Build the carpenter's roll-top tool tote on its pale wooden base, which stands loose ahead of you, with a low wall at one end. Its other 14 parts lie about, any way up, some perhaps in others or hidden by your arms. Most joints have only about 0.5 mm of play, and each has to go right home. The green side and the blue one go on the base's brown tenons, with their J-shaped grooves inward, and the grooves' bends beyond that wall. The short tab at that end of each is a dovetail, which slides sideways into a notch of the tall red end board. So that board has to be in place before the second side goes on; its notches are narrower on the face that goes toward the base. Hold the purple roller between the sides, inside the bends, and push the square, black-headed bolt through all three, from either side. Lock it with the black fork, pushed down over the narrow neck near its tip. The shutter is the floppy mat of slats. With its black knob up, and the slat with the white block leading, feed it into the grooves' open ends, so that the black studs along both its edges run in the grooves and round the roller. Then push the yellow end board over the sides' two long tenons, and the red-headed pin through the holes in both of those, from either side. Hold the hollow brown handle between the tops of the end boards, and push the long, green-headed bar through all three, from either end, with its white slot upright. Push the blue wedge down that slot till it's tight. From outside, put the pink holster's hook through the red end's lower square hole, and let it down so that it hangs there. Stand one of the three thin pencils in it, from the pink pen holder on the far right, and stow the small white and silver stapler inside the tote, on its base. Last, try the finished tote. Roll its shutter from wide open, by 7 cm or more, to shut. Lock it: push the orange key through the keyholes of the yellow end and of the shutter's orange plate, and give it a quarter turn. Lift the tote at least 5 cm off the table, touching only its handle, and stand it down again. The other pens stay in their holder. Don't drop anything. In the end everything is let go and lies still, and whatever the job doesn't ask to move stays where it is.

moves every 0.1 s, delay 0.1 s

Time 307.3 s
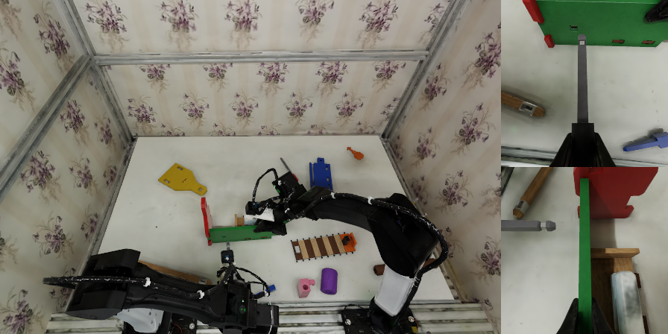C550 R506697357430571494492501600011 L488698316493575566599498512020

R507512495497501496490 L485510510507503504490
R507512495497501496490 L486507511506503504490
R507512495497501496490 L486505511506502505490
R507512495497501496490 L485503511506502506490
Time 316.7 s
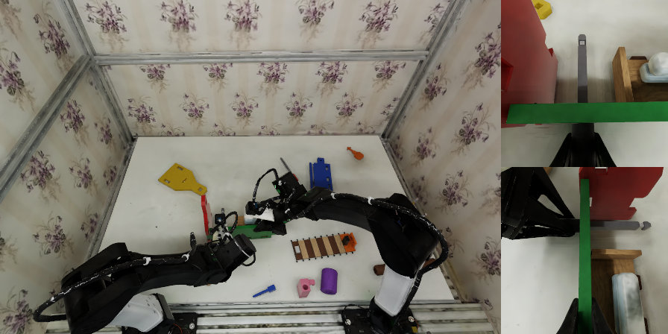C550 R506697358429571495492499600011 L481704350494569572600500508020

R507511495496501496490 L502498506
R506511495496501496490 L502498506
R506511495496501496490 L502498506
R506511494496501496490 L502498505
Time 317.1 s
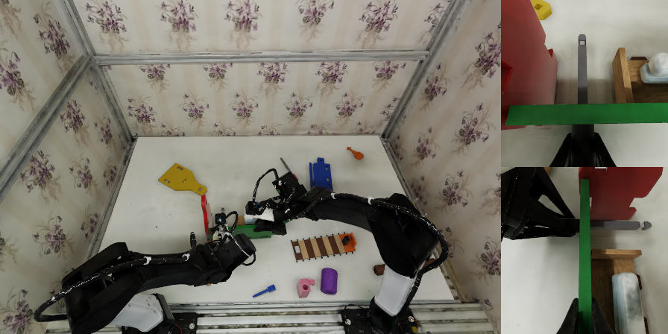C550 R506697358429571495492499600011 L481704351494569573600501508020

R507511494496500496490 L502498504
R507511494496500496490 L502498503
R506511494496500496490 L502498503
R507511494496499496490 L502498503
R506510493497499496490 L502498503
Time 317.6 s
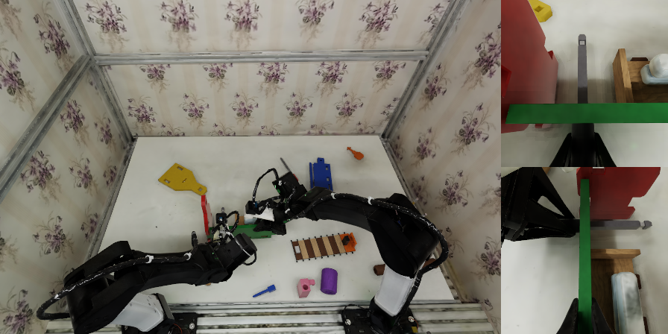C550 R506697358429571496493500600011 L481704351493568573600503508020

R506510493497499496490 L502498503
R506510493497499496490 L502498502
R506510493497499496490 L502498502
R506510493497499496490 L502498502
R506510493497499496490 L502498502
R506510493497499496490 L502498502
R506510493497499496490 L502498502
R506510493497499496490 L501498502
R505508495497499497490 L501499501
R503505496498500498490 L501500499500500500490
R501502498499500499490
R500499500500500500490
R500499500
hold
R500499500500500500531 L501500499500500500530
R500499500500500500531 L501500499500500500530
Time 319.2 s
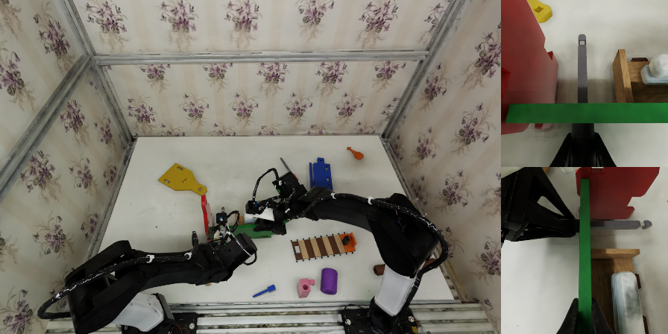C550 R507697358430571495493500600017 L481704351492568573600503508029

R498497502501500501523 L501500499500500500521
R492484509505501505500
R489479512506501506500 L499501498
R489479512506501506500
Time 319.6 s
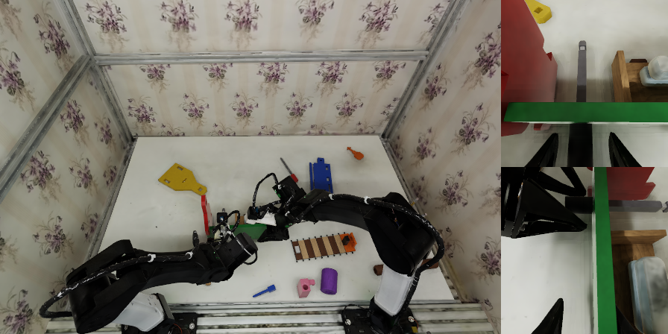C550 R509702355434574491493506600041 L481704352492568573600503508049

R498473512506501506500 L500496494499501500492
R507468511505501505500 L501492489499501500492
R516466507503501504500 L500488485
R521467505 L501485484
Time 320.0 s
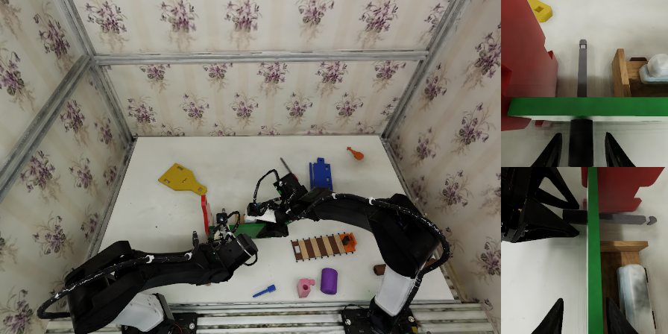C550 R509695358431572496494500600041 L482703350493568573600502507042

R518472498498505501500 L498485484
R511476491495509500500 L496487483
R507479485493516500500 L495490485501499502500
R508484482491522498500 L494492487503498503500
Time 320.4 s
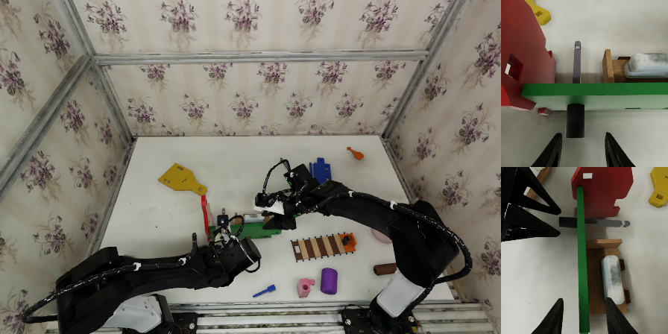C550 R513687359429571501500498600041 L483699346495568573600501507042

R510491478489526497521 L494496489506498504500
R511493481489528497521 L495498491509498505500
R513495483490530497512 L495499492514498505500
R515496484491531497500 L493503493517497506500
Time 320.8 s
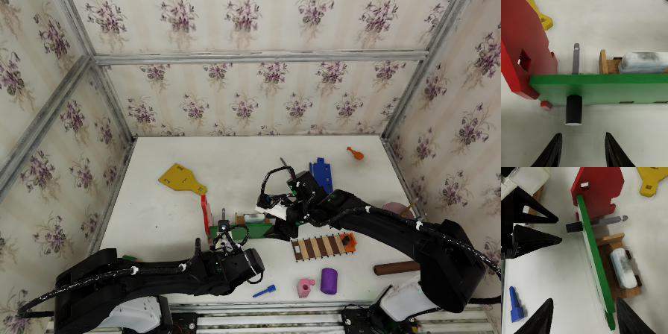C550 R515681350432573511523506597061 L485696343494561579600501507042

R517499484491531497500 L491505493521497505500
R519500484491532497500 L491503494523497503500
R523503483490532496500 L491500496523498501500
R526506482490533496500 L492497498522499499500
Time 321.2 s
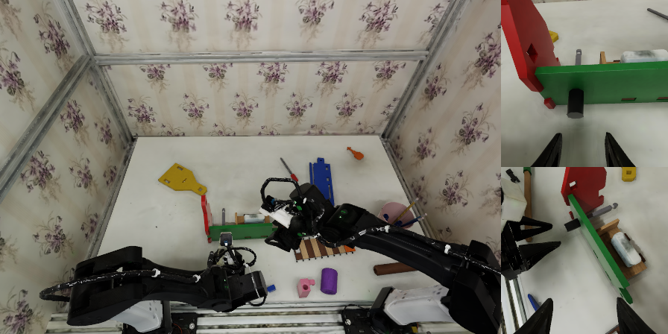C550 R518678343437574524546511588061 L484699340491545589600505507042

R529508482490533495500 L492497500519499498500
R532509482490533495500 L493498501517500498500
R534510482490534495500 L494503506513499499500
R537512482491534495500 L494508510509499500500
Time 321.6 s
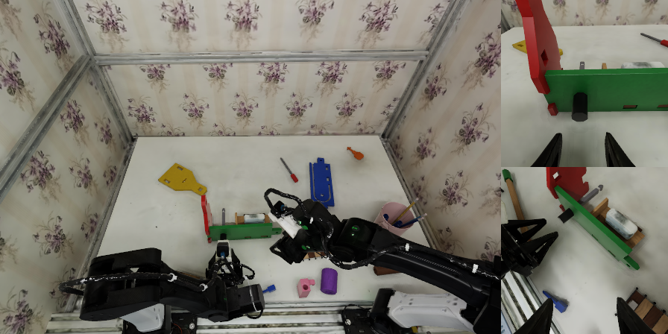C550 R523677336445577531565516574061 L482699340492531595600502508042

R539513482491534494500 L496507509505500501500
R541514483491534494500 L497503506503500501500
R544515484492534494500 L499499503
R546516484492534493500 L498499501502500503500
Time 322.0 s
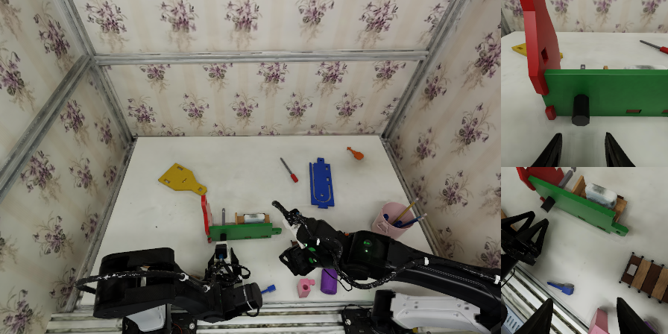C550 R532678328457582538584520550061 L483700342493526596600498508042

R549517484493534493500 L495501500501500504500
R550518485493534493500 L494502500500500505500
R552519486494534493500 L494503500500500505500
R554520488494534493500 L495503500500500503500
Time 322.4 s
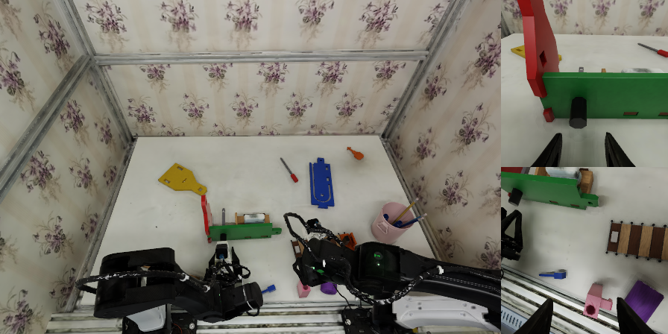C550 R542680321470586541595521525061 L482700342493525597600500507042

R553522490495533492500 L497502500
R551522493496531492500 L498501500
R541518497498525493500
R536517500499521494500
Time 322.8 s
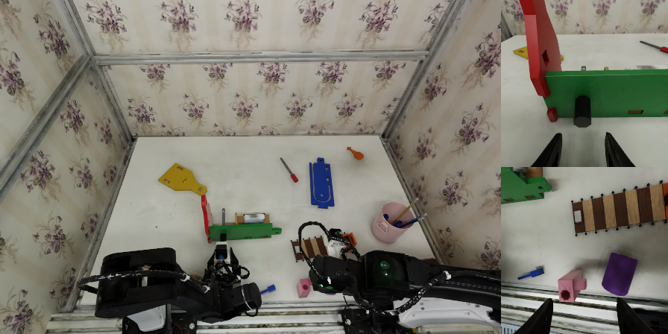C550 R552685317483590540598519501061 L481701342492524597600501507042

R531516502500518494500
R528517503500516494500
R523513504501512494500
R518512505501509495500
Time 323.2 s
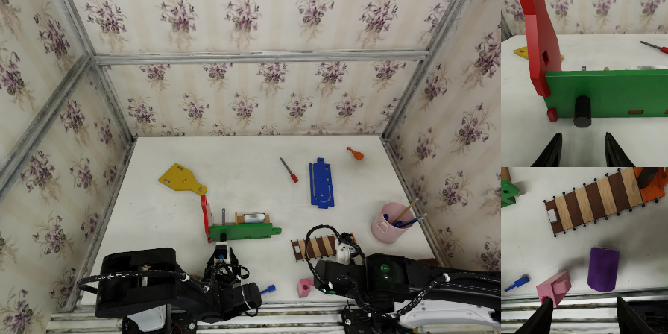C550 R558689316490591539597517485061 L481701342492524597600501507042

R515511506502507495500
R514513507502506495500
R513513507502505495500
R511513507502504496500
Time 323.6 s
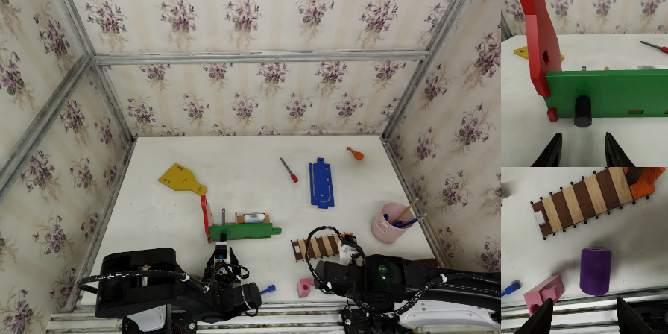C550 R560691316493592539597515481061 L481701342492524597600501507042

R510513507502504496500
R509510506502503496500
R508507505502502496500
R508505504502502496500
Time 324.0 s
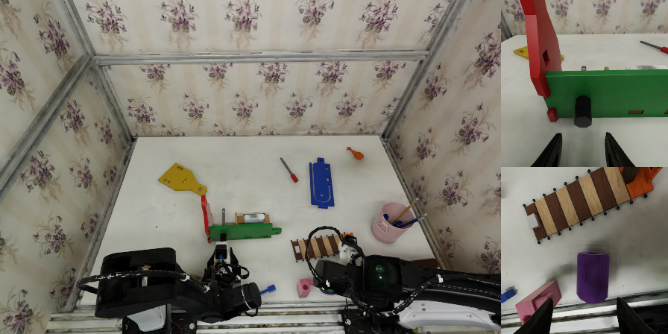C550 R560694317493592539596516479061 L481701342492524597600501507042

R509505503502501496500
R510505503502501496500
R510505503502501495500
R509504503502501496500
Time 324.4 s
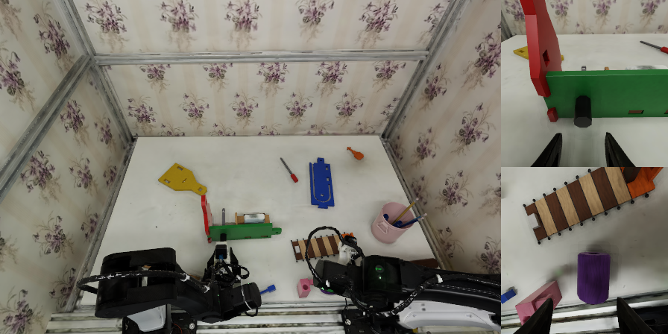C550 R561694317494592539596515479061 L481701342492524597600501507042

R506501504502501497500
R504500503
R502500502
hold
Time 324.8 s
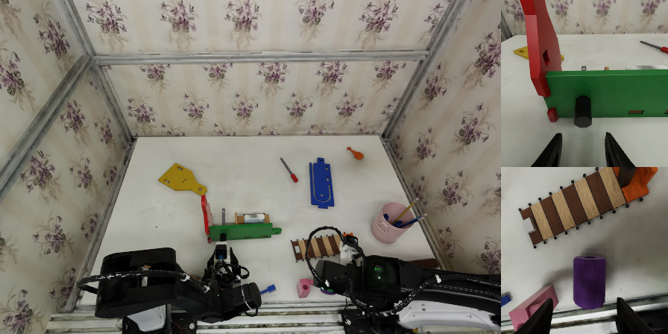C550 R562695318496591541596514478061 L481701342492524597600501508042

hold
hold
hold
R502510502500501499500
R503520504
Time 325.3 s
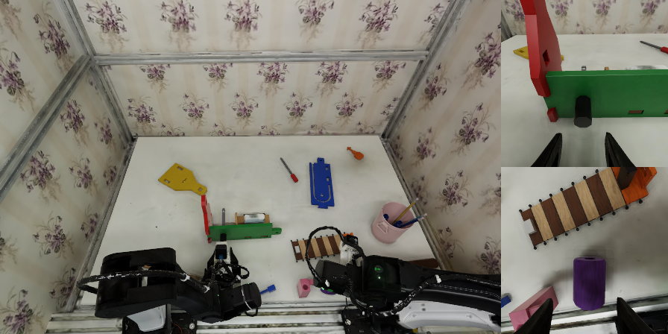C550 R562695319496591541597514478061 L481701342492524597600501508042

R502526506500502499500
R496524507
R491520508501500503500
R489517508501500505500
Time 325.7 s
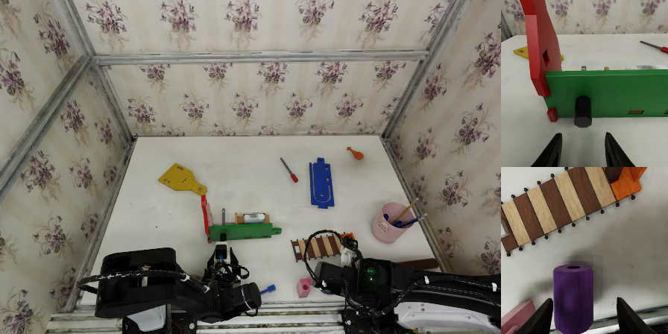C550 R565704320501591541596510476061 L481701342492524597600501508042

R491515507501500504500
R491513506501499504500
R492508504501499503500
R492503503501499504500
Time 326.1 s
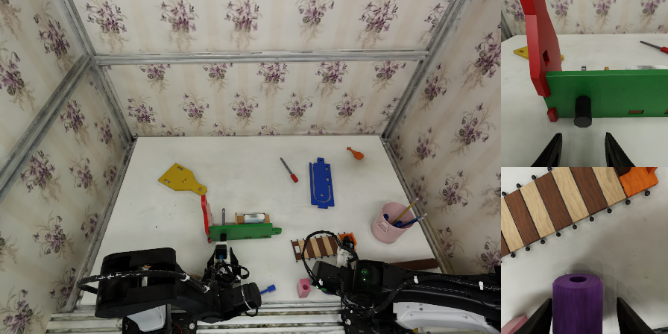C550 R565709321502591541597509476061 L481701342492524597600501508042

R492499502500499504500
R494499502500500503500
R495499501
R495499500
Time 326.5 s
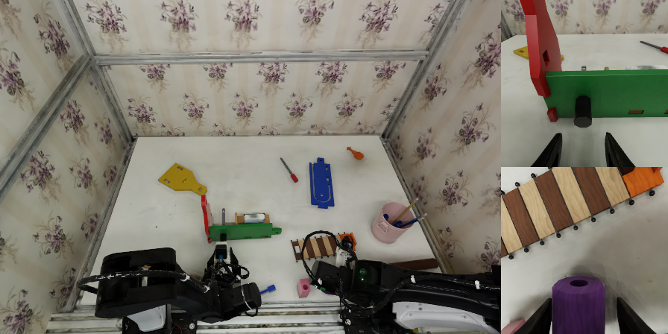C550 R564709322501591541597510476061 L481701342492524597600501508042

R496500500
R496500500
R497500499499500501472
R498500499499500501472
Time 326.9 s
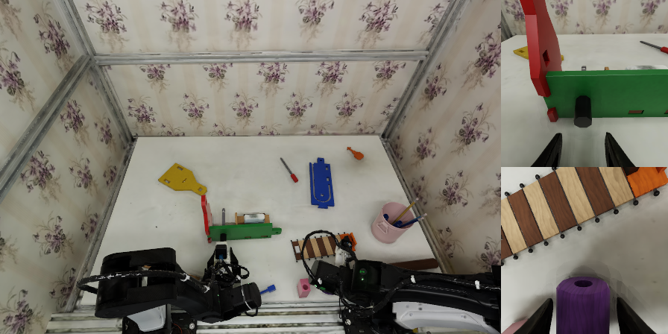C550 R563709322500591542596511476049 L481701342492524597600501508042

R499500499499500501484
R500500499499500500487
R500500499499500500487
R499500499499500500487
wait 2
R499493499
R499485499
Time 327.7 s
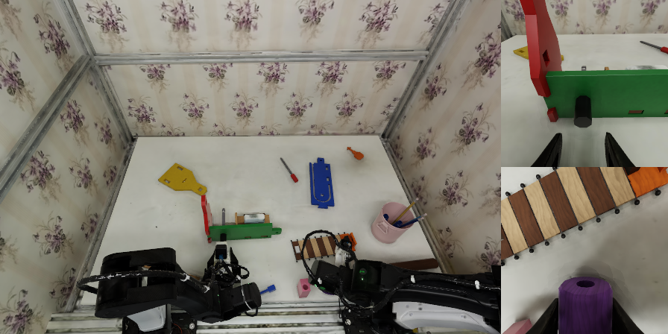C550 R563709322499591541596512476047 L481701342492524597600501508042

R498478499
R499472501
R502479501
R504488501
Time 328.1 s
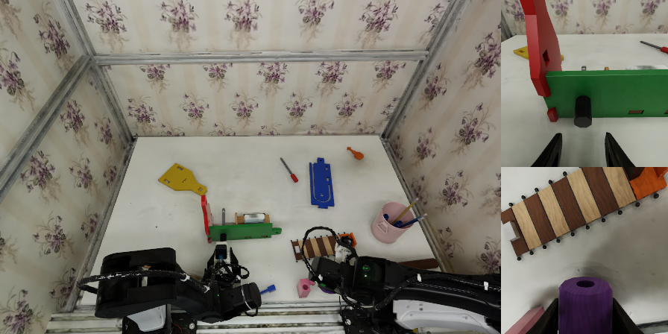C550 R561702322497591540596514476047 L481701342492524597600501508042

R506495501
R504496501
R502496502
R501496502
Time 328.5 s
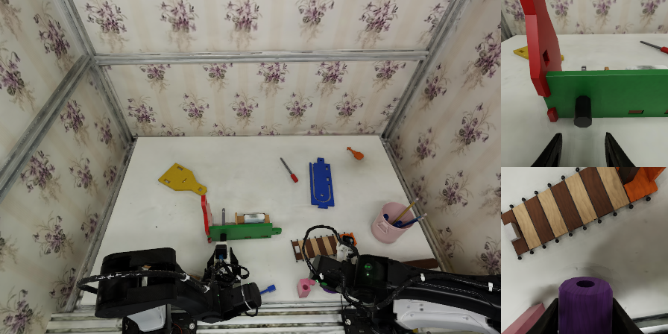C550 R563702321499592539596512475047 L481701342492524597600501508042

R500496502
R499496503
R499496503
R500498503
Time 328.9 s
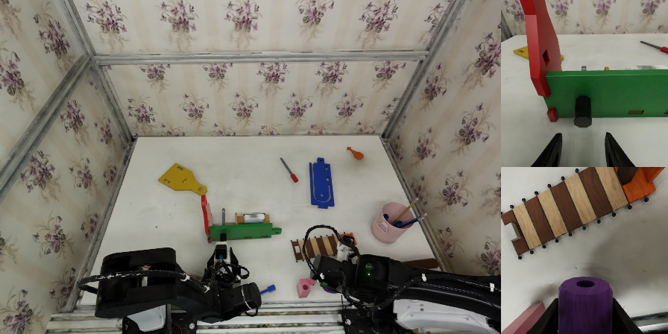C550 R563702321498592540596512476047 L481701342492524597600501508042

R500499502
hold
hold
hold
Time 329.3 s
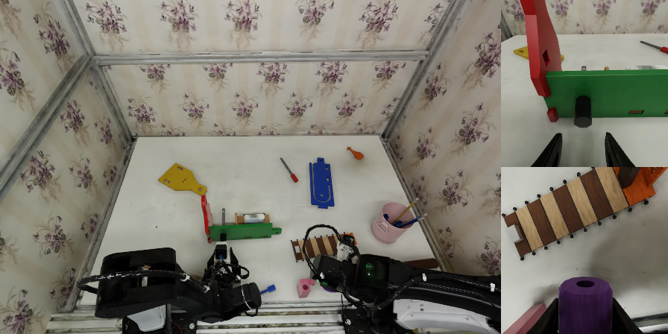C550 R563701322499591541596512476047 L481701342492524597600501508042

hold
hold
hold
R499490500500500501490 L500500504498500500500
R498480501 L500500508496501499500
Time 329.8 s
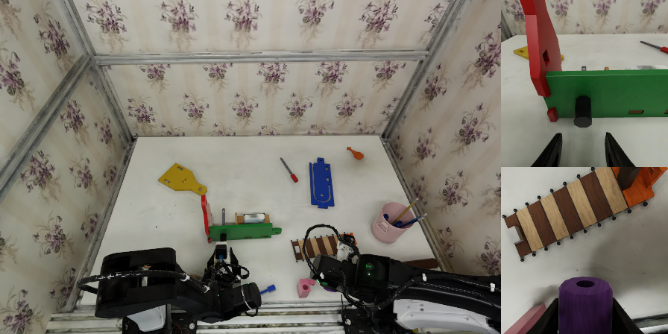C550 R563701322499591541596512476047 L481701342492524597600501508042

R490470508500498502490 L501500511494501498500
R485467513500496501490 L504501512493503498500
R488477511499496499490 L507502508494504499500
R484483513499495499490 L507504507494505500500
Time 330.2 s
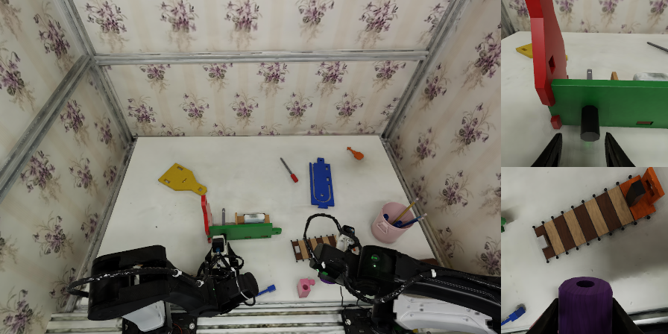C550 R558689327495590544596517477047 L479700346490528595599499511042

R480488516498494499490 L507504506495505500500
R473485522498494500490 L506503508495505500500
R465484525498494503490 L507503508496505500500
R461487526498493504490 L508503508497504499500
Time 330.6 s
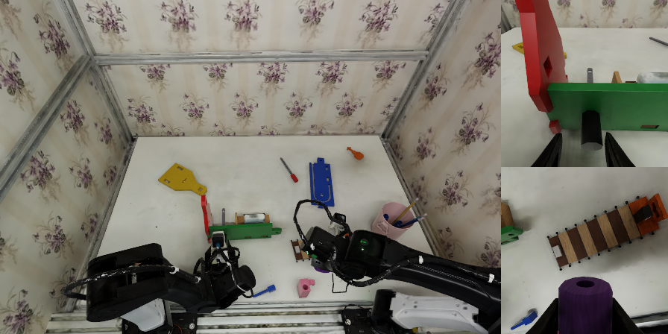C550 R553685333498590543597512479047 L479701348491532594600501510042

R460489527498493505490 L509504508498504499500
R460491527498493505490 L508505508498504499500
R459492528499493505490 L507507508498504500500
R458493528499493505490 L507506508499504500500
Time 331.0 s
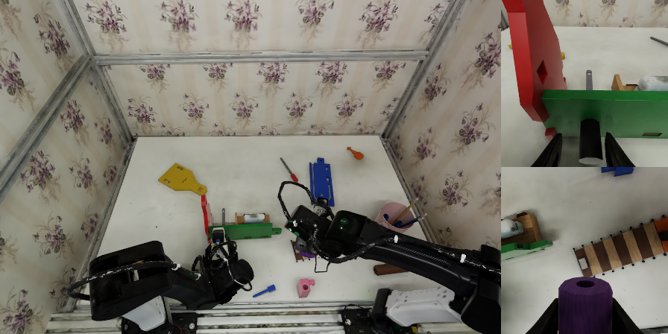C550 R542682343496590542598513482047 L479702351491532594600500510042

R458495528499494505490 L508504505499504500500
R458496529499494506490 L508503503499504500500
R458497529499494506490 L508502501499504499500
R458498529499494506490 L507502501499503499500
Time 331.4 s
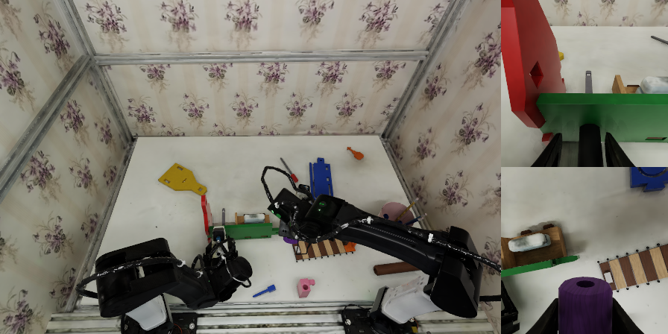C550 R532680351493590542598514486047 L479702352492532594600500509042

R457499530499494506490 L506503500499503500500
R458500530499494505490 L505503500498503500500
R458502530499494505490 L504503500
R458503529499494505490 L503502500
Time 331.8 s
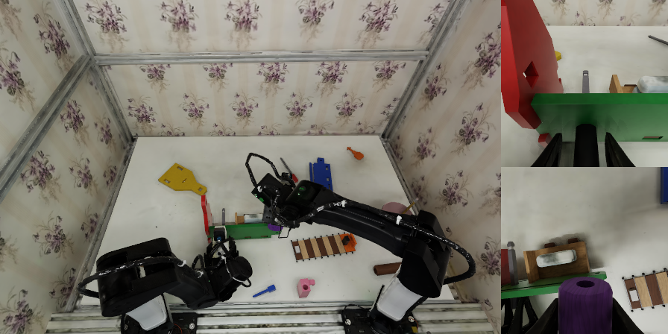C550 R521680361490590542598516489047 L480702352493533594600500507042

R459504528499494505490 L502501500
R459506529499494505490 L501500500500500500467
R460507529499494505490 L500500500500500500467
R460509529498494505490 L500500500500500500483
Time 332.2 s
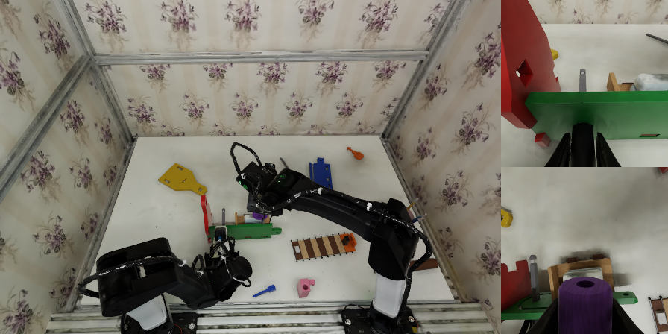C550 R508681372487589543598518493047 L481703352494534594600500506020

R461511528498494505490 L500500500500500500490
R461513527498494504490 L500500500500500500490
R467514522497494503490 L500500500500500500490
R467517521497494503490 L501500500502500500490
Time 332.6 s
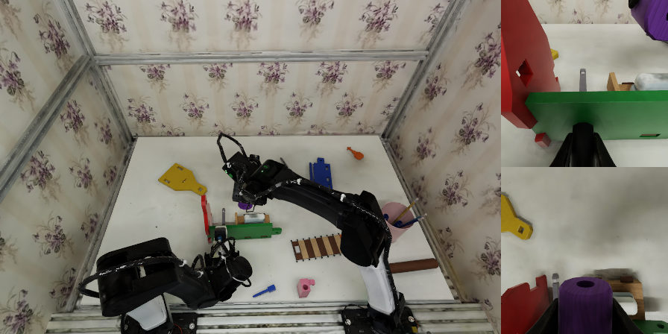C550 R496683382482588543598521497047 L481703352494534594600500506020

R468519521497494503490 L501500500503500500490
R474517517497495503490 L501500500503500500490
R474521517496495502490 L501500499504501500490
R473524517496495502490 L500500499504501501490
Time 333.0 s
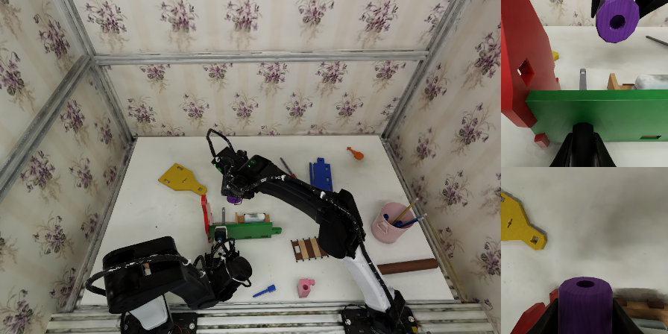C550 R488686388480588543597522500047 L481703353494531595600499506020

R477520513497495502490 L500500499504500501490
R482527509496495501490 L500500499504500501490
R486529505495495501490 L499500499504500501490
R482526508497495503490 L499500499503501501490
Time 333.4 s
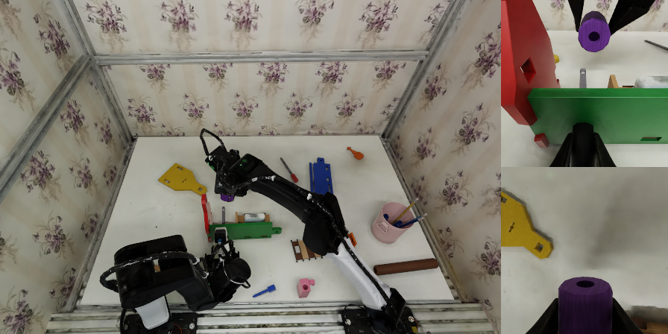C550 R482692393478588542597523503047 L481703353494527596600499506020

R486527505497495503490 L499499498
R489525501497496502490 L500499498
R490522500498496503490
R490520501498497503490
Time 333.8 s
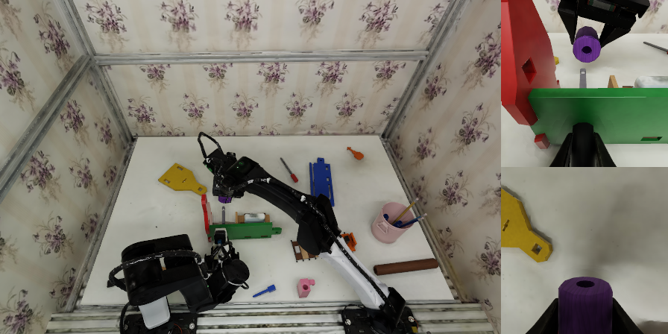C550 R480696395477588542597523504047 L481703353495526596600499506020

R491522499497497503490
R490517499498497504490
R491519498498497504490
R491519496498497503490
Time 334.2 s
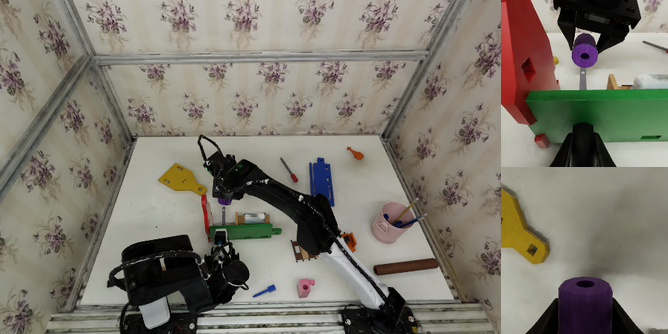C550 R480700395478589541597522504047 L481703353495526596600500505020

R490511497499497504490
R488502499500497506490
R489500499500497506490
R490500498500497505490
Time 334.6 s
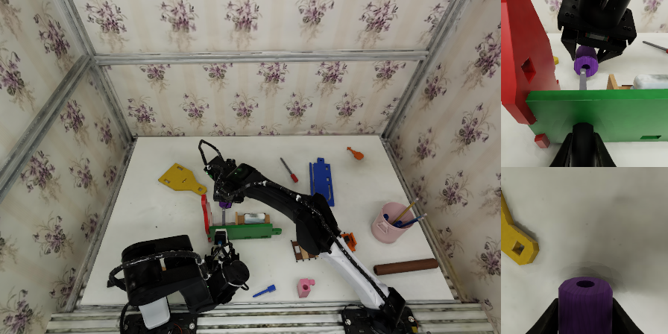C550 R480705394479589540598521504047 L481703352495526596600500505020

R490497497500497505490
R489495498500497505490
R491493498500498505490
R493492499500498504490
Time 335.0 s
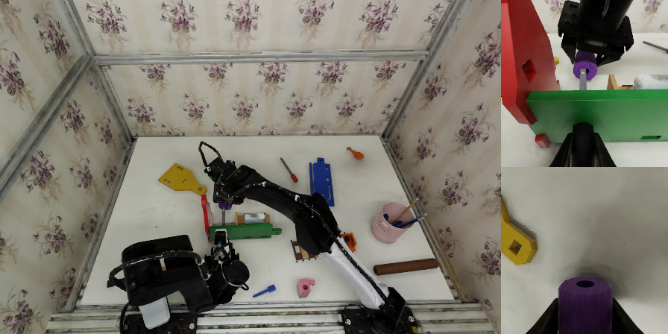C550 R479707394477589539597522505047 L481703352495526596600500505020

R496493500
R498493500
R500494500
R500495500
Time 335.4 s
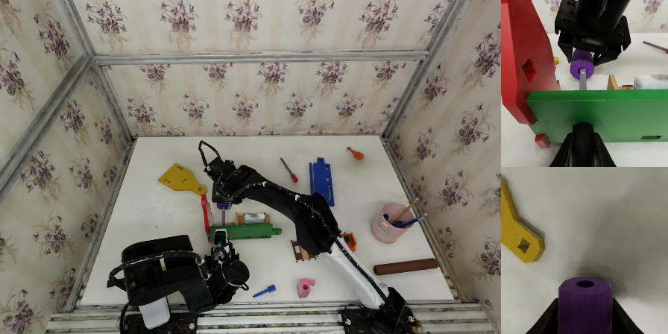C550 R478706394474589538597525507047 L481703352495526596600500505020

R501497500
hold
R501502500
R501503500
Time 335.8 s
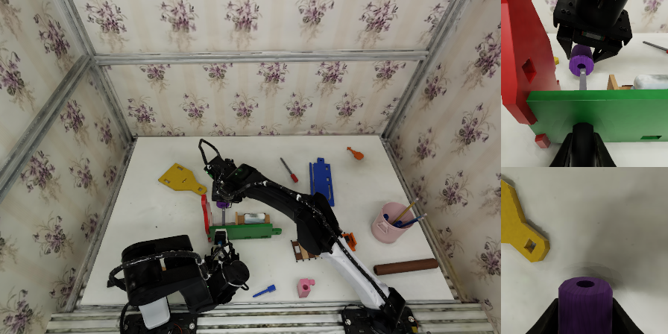C550 R477704394474588539596526507047 L481703352495526596600500505020

R501503500
R501503500
R501503500
R501503500
R501503500
R501503500
R502502499500500498490
R503502498501500497490
R503502497501501497490
R505502497501501497490
R505502497500501497490
R503500498
R500495499
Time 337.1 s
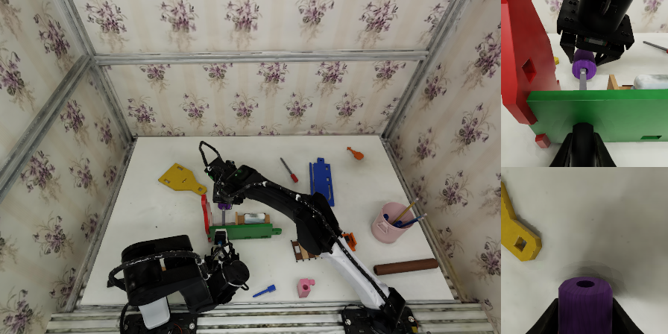C550 R479706393476589538597524506047 L481703352495526596600500505020

R500495500
R500495500
R500495500
R500495500
R499495501
